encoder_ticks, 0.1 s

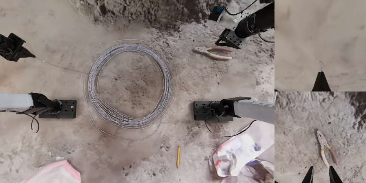R joints 10 83 68 -64 0 -49, 283 -350 152, 19 4 -98, 84 -52 14, 29. L joints 23 94 60 -57 1 -34, 252 506 71, 0 -1 -100, 84 -54 0, 1. Camera 40 -25 559, 8 2 -100, 1 -100 -2
2160,2992,2817,1324,2050,1493,29,2312,3113,2734,1400,2055,1659,1

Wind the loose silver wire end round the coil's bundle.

2160,2992,2817,1324,2050,1493,30,2314,3110,2734,1400,2061,1659,0
